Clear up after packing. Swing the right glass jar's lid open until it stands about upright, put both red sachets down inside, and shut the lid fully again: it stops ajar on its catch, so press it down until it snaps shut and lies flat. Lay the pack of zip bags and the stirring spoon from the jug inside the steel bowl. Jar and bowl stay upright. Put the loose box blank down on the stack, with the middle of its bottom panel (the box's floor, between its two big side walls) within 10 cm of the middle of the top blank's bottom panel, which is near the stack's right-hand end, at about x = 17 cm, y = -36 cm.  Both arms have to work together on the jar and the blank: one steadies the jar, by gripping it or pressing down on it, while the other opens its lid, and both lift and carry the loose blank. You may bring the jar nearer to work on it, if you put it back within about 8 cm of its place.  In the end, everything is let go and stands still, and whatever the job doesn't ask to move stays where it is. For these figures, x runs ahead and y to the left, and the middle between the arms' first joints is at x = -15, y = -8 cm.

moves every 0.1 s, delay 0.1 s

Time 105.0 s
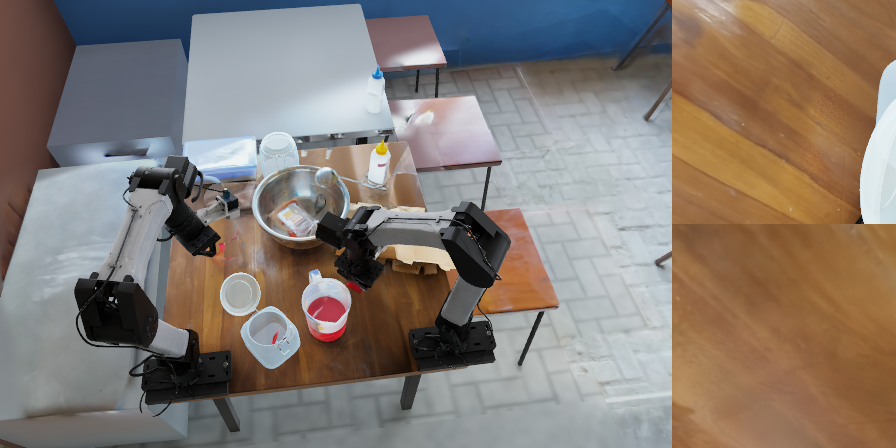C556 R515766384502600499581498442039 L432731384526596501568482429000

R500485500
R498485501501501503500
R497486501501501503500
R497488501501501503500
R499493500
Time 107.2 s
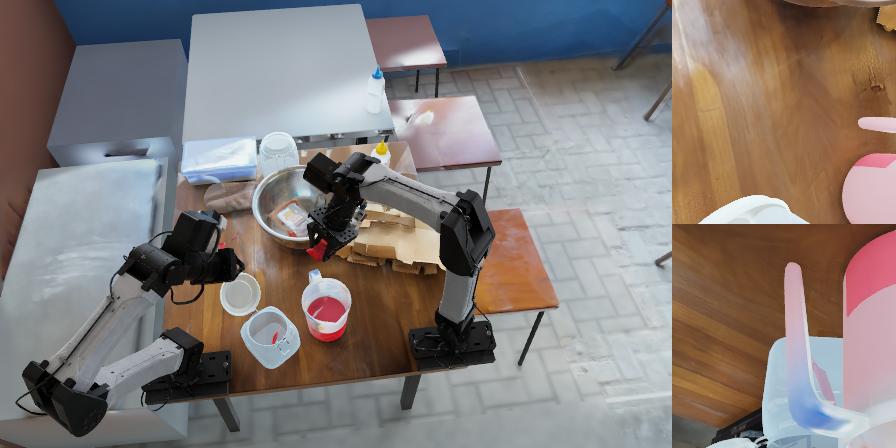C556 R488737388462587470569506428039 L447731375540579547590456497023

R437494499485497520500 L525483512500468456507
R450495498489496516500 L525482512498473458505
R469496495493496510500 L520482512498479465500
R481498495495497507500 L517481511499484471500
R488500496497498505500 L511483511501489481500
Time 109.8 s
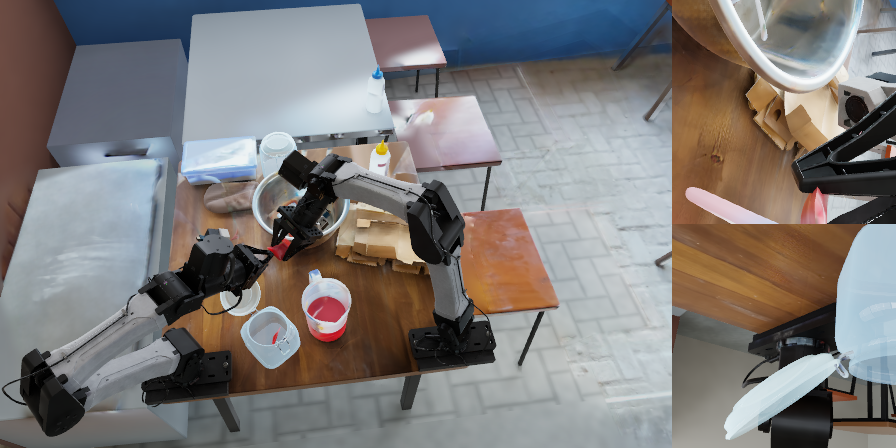C556 R468737388445570455569509429039 L462734383555554563547417530030

L512501512503502498500
L511501511503502498500
L508500508502502499500
L505499504
L502497502502502499495
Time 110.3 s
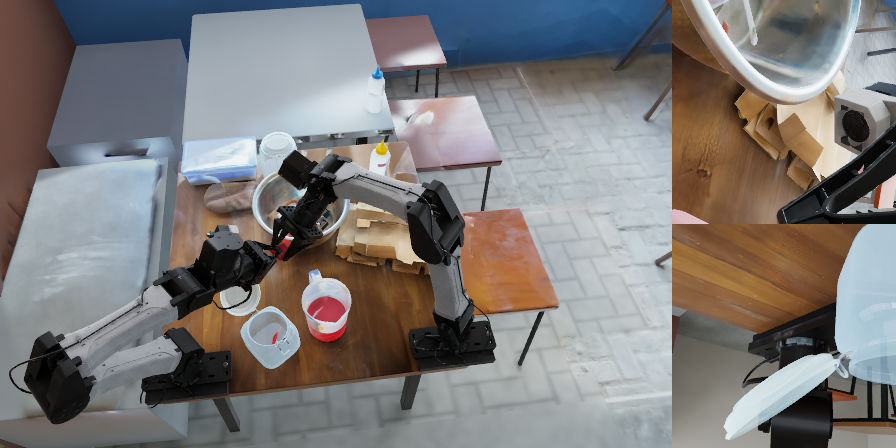C556 R468737388445570455569509429039 L467737387556553563546416530030

L501497501502502500495
L501498501501502500492
L501499500501502500492
L501499500501501500492
L501499500500501500492
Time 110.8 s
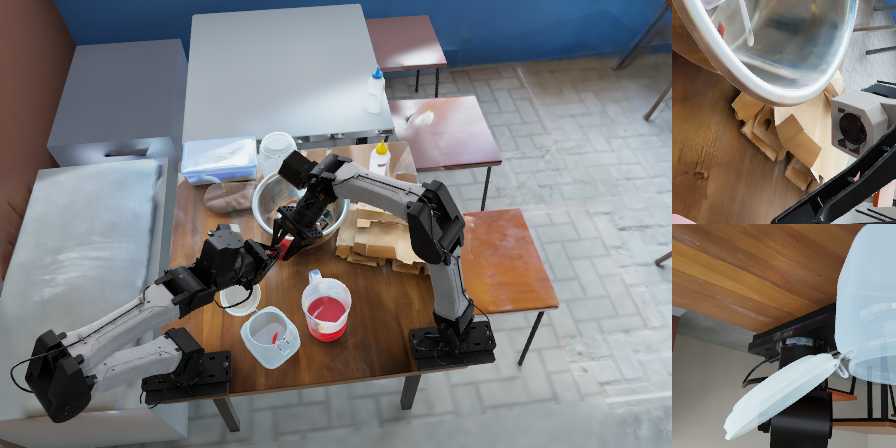C556 R468737388445570455569509429039 L467736388557552563546416529019

L500500500500501501492
L500501499500500501494
L500501499500500501495
L500501500500500500495
L499501500500500500495
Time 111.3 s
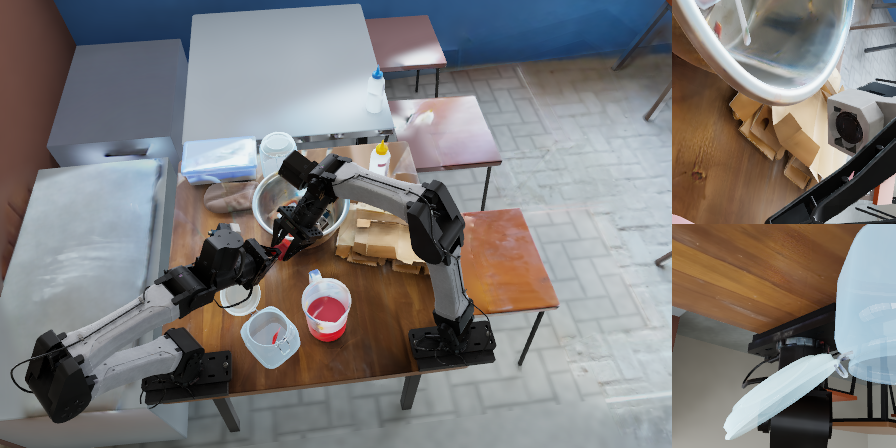C556 R468737388445571455569509429039 L467736388557552563546416528009

L500501500500500500495
L500501499500500500495
L500501499500500500506
hold
hold
hold
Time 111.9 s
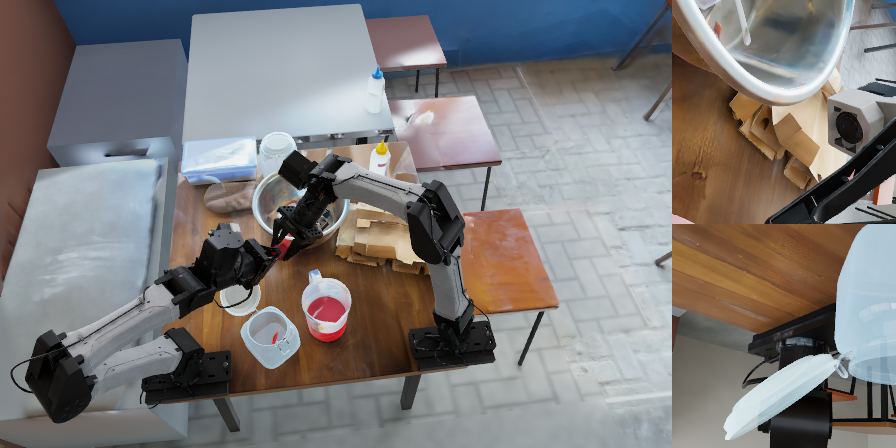C556 R468737388445571455569509429039 L467736388557552563546416528009

R500499500500500500527
R500499500500500500527
R500499500500500500516
hold
hold
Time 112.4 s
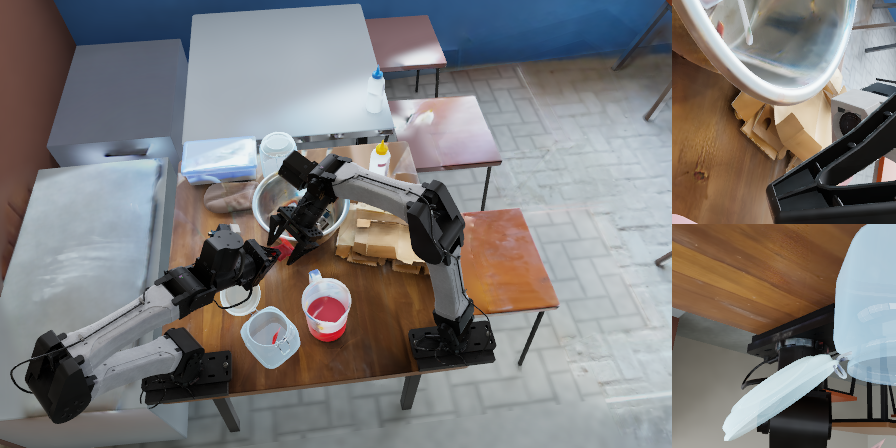C556 R468737388445571455569508429065 L467737387557552563546416528009

hold
R508494507
R516488514
R533483515505499499500 L498500491497504506500
R547478515509500498500 L497500481495508512500
R565482501518498493510 L496499467492515522500
R578491488524496487510 L495496458490522529500
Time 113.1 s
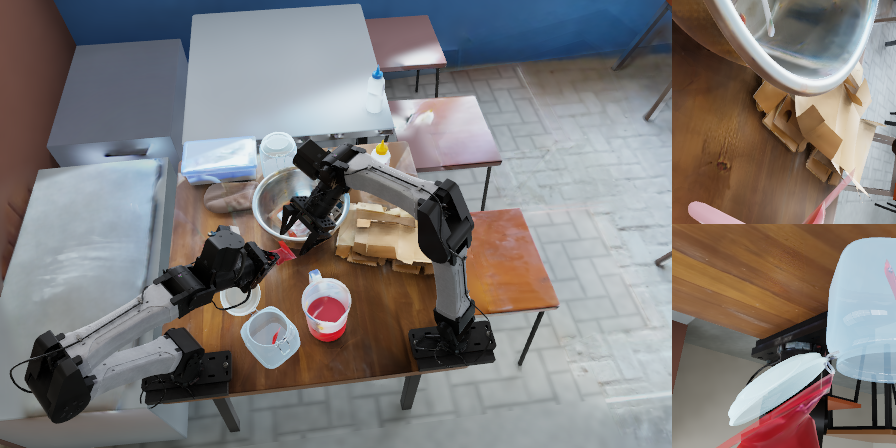C556 R477732392445573460568511427068 L467738384556558559553420529009

R581501476531489481511 L491502455487526536500
R576506472536483477506 L486510455485528541500
R565511468539475476508 L483519454483530544500
R558514466539470476505 L481518452483532543500
R553513467537465480508 L479513452484534541500
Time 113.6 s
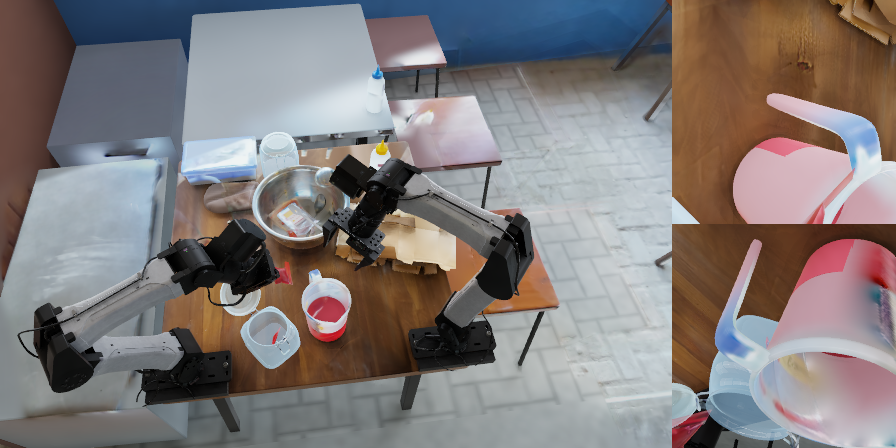C556 R505726378464592485582524449083 L467735370542585533587452513009

R550511468535463483506 L477507451484536538500
R545509473531464487507 L477505454486534534500
R539507476527465491500 L477504455487532531500
R529506488521474493500 L478503463490526524500
R520506495517480494500 L480500471492520519500
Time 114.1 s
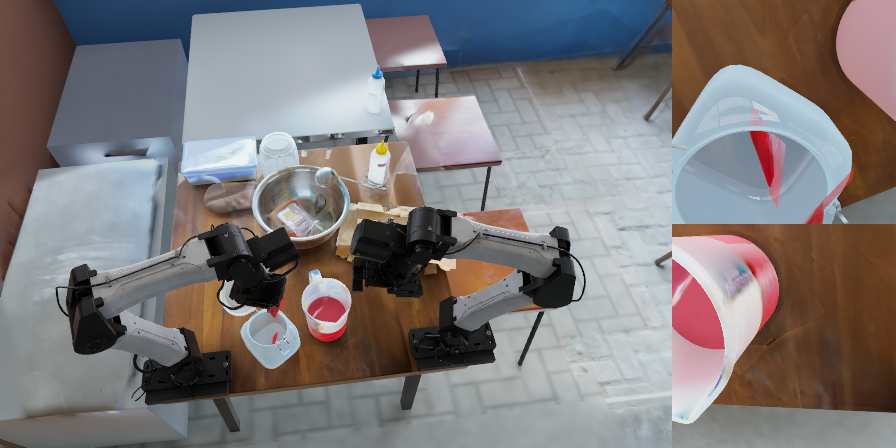C556 R521728359476597506597524505093 L464737355512599507597490476009

R510505504512490495500 L484499483494511513500
R504506507509495495500 L488498490496506509500
R501505508506498496500 L491498494497503506500
R500505507505499497500 L492498495497501505500
R500505507504499497500 L494498495498501504500
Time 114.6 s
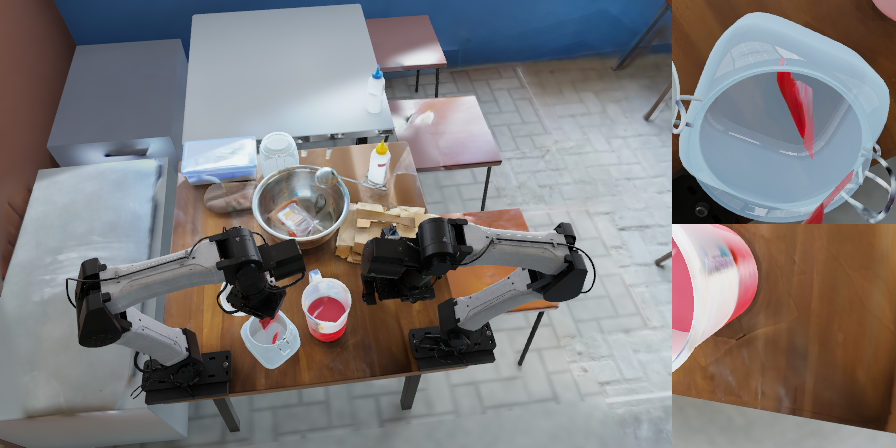C556 R525728357477597512596521519093 L462738351502600503593499464009

R499504506504499497500 L494498495498500504500
R499503505503500497500 L496498496498500503500
R499502504503500498500 L497499497
R499501503 L498500498
hold
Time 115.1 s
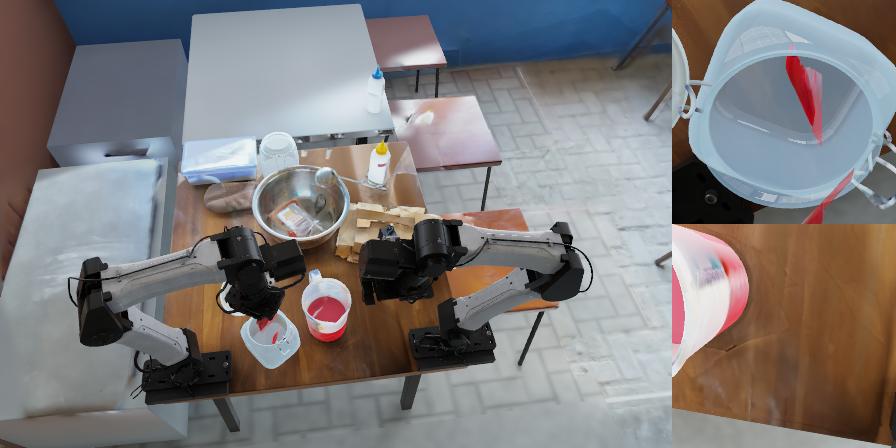C556 R525729358479597515596517520093 L460737350499600501593502463009

hold
hold
hold
L501504502504499504500
L501508503509497508500
L501513506514496512500
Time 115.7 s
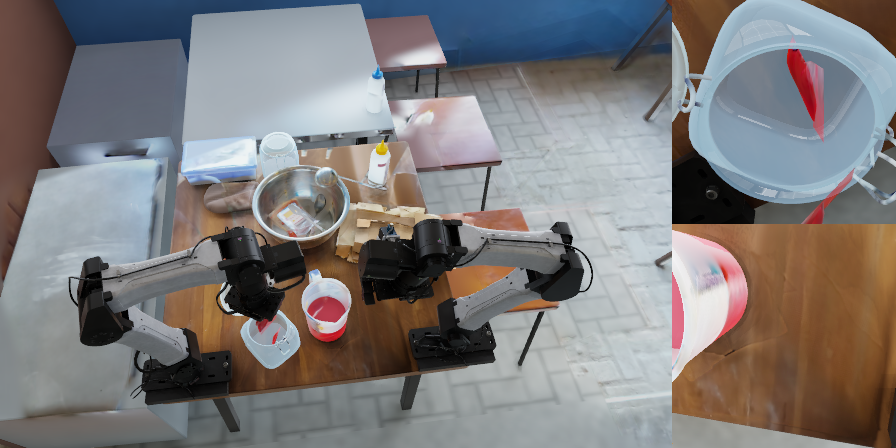C556 R525729358479597516596517520093 L460738349497600502593503462009

L500515510517493514500
L498518512515493511500
L496520513513493508500
L495524511509495504500
L496526509507496502500
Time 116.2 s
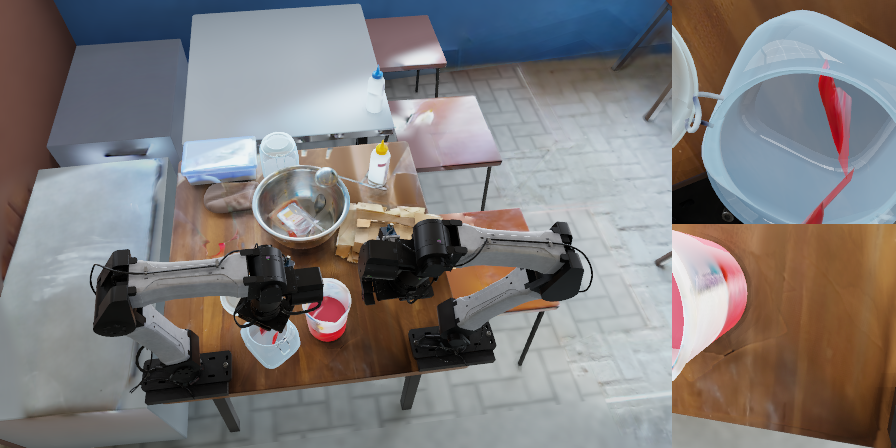C556 R525729358480597516596517520093 L461743349483598514592521467009

L498528508505498501500
L500528507504498500500
L501527508504499500500
L501527508504499500500
L500525509504499499500
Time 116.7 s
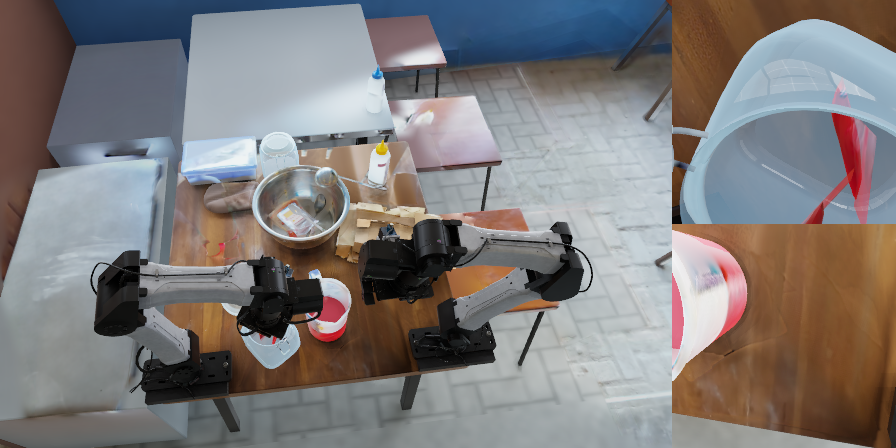C556 R525729358480597516596517520093 L459753350481597515592523469009

L499524509504499499500
L499523510503499500500
L499522511503499500500
L498522511503500500500
L497521510503501500500
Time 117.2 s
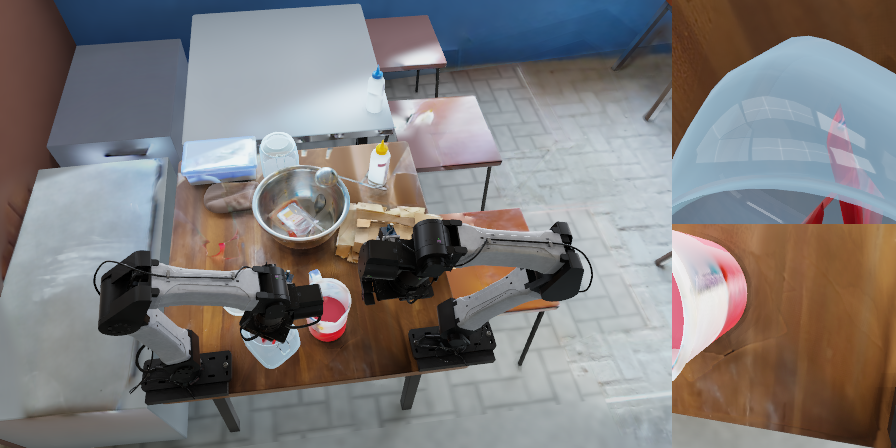C556 R525729358480597516596517520093 L459760351481597516593523470009

L498515509503501500500
L498509508503501501500
L498506507503501501514
L496505506503501502508
L495504506503501502500
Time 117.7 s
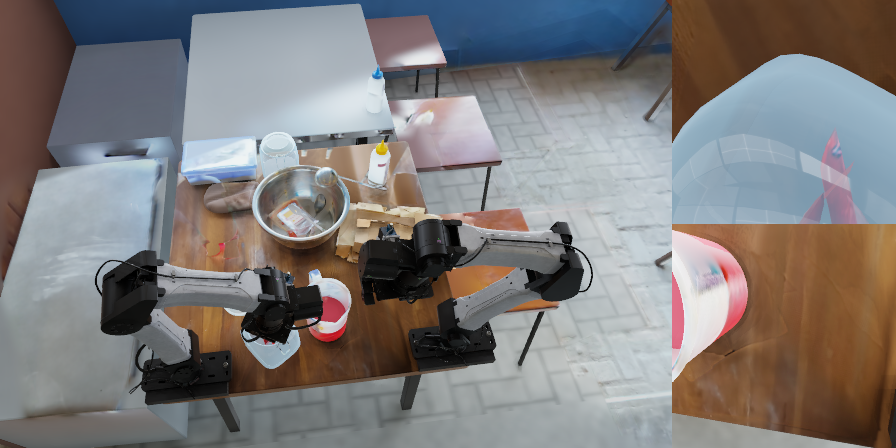C556 R525729358480597516596517520093 L460765352483597516593521470016

L495504505
L495504504
L497502503
L498501502
hold
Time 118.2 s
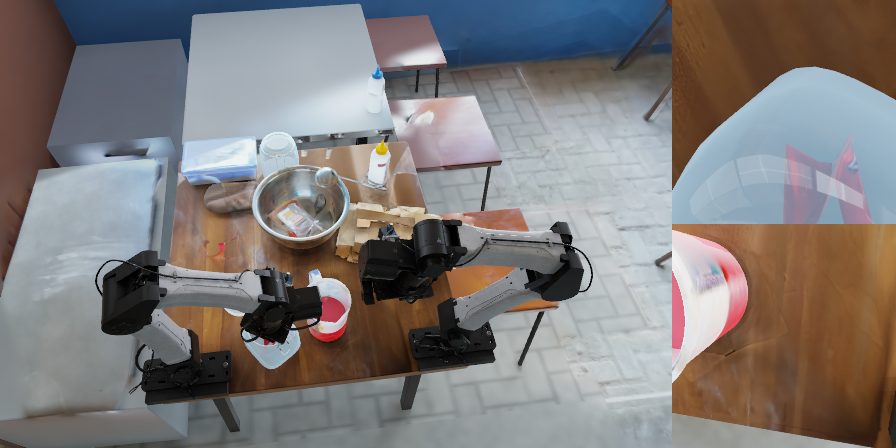C556 R525729358479597516596517520093 L459766353481597518592523470017

hold
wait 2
L501489497
L502478495
L503462494
L505449493
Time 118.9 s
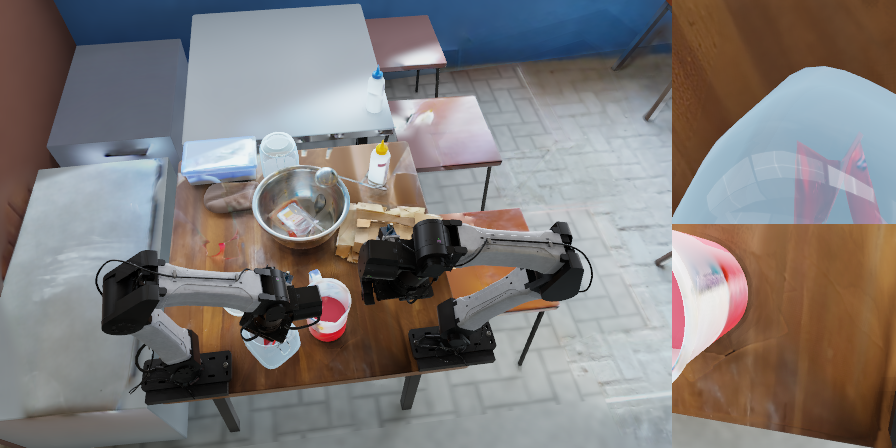C556 R525729358479597516596517520093 L459763353480596519592525469017

L499439496498503495500
L492435499496508492500
L483441504492520484500
L480448508489531476500
L475459514488536475493
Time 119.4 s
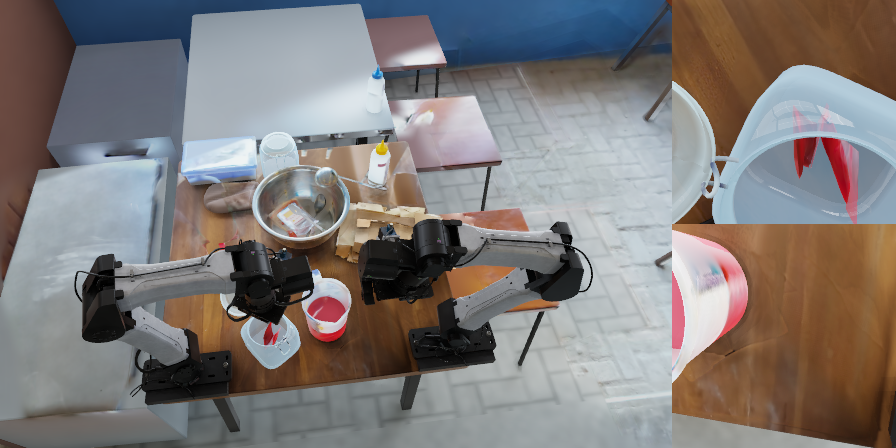C556 R525729358479597516596517520093 L459742356496598518592511462017

L476466517488539475493
L470479527491534482494
L464488537495528487500
L464500538499524490493
L467509538501521492500
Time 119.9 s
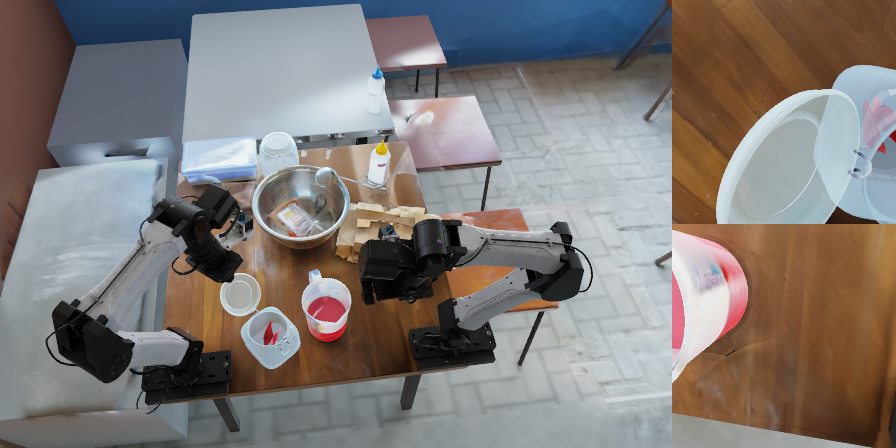C556 R525729358479597516596517520093 L440734372518598504584487447002

L483525526503519492500
L496538518504516492500
L506548511505512493500
L509549512506508493500
L515523510508504493500
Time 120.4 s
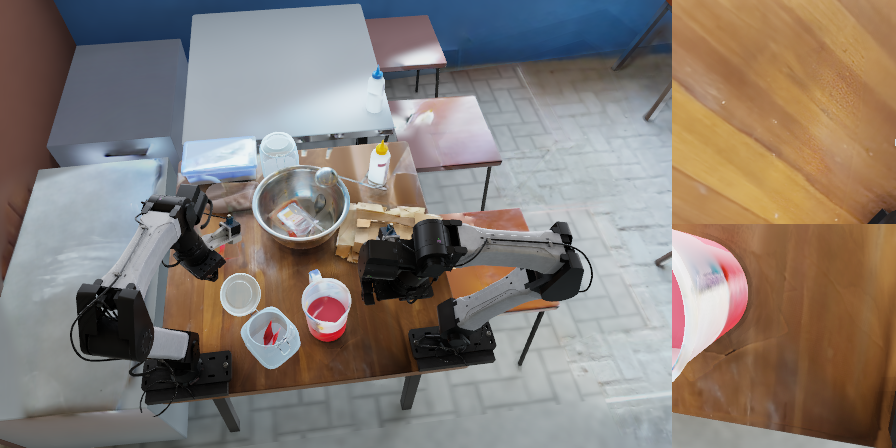C556 R525729358479597516596517520093 L430748377520598496575482437000

L521497506508502493500
L526474502508501493500
L528463495506500493500
L528458490504498494500
L528459485502497494500
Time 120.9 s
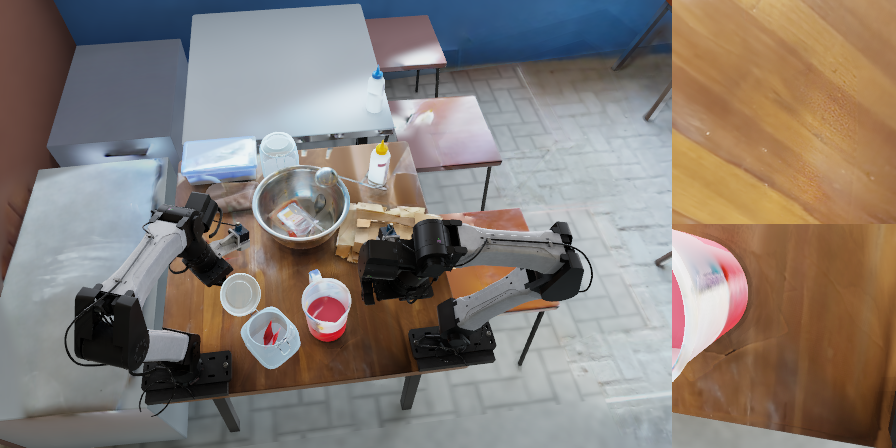C556 R525729358479597516596517520093 L435750376521598501571485431000

L529465478500497495500
L528469475499496495500
L530475471498496495500
L531479470498495495500
L532485469498494495500
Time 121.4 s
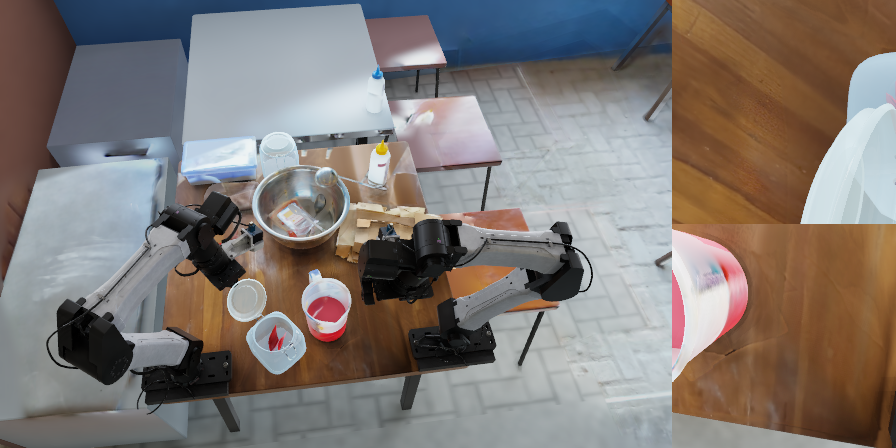C556 R525729358479597516596517520093 L444741370522598503569486429000

L533489470498494495500
L532496472498493495500
L532502474499492495500
L529512478499492495500
L527519482499492495500
